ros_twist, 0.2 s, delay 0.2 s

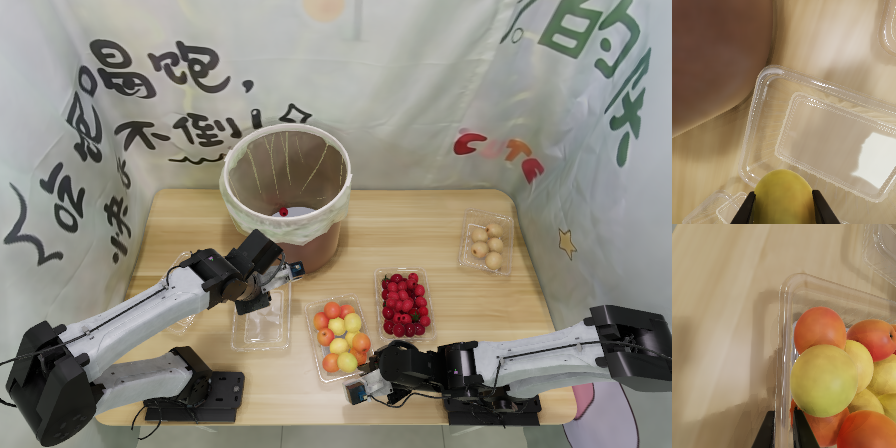R 38 -45 37, 19 62 -76, 86 26 44, 13. L 195 188 101, 36 -4 -93, -89 -32 -33, 33. Camera -152 21 898, 54 0 -84, 1 -100 1

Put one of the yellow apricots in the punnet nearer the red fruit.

right_twist: {linear: {x: 0.000, y: 0.000, z: 0.000}, angular: {x: 0.00, y: 0.00, z: 0.00}}
right_gripper: {position: 0.010}
left_twist: {linear: {x: -0.005, y: 0.004, z: -0.134}, angular: {x: 0.04, y: 0.03, z: -0.05}}
left_gripper: {position: 0.029}
